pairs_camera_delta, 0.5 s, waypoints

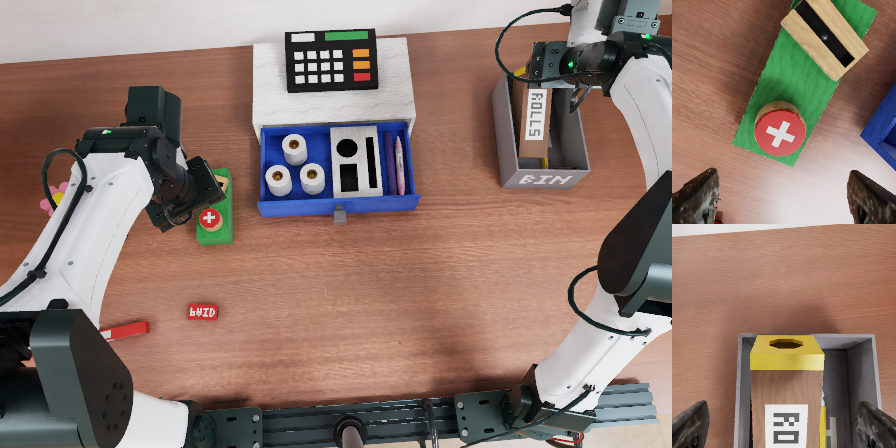R 362 -262 739, 3 -31 95, 100 1 -3, 71. L -223 -31 711, 0 18 98, 87 -49 9, 58. Camera 786, 0 -32 -95

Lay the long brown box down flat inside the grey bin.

R: position x=+2 y=+0 z=+66 rotation rx=-2.3 ry=-1.7 rz=-0.2 grip=+1 | L: position x=+2 y=+22 z=+57 rotation rx=-8.2 ry=+2.0 rz=+8.9 grip=+1
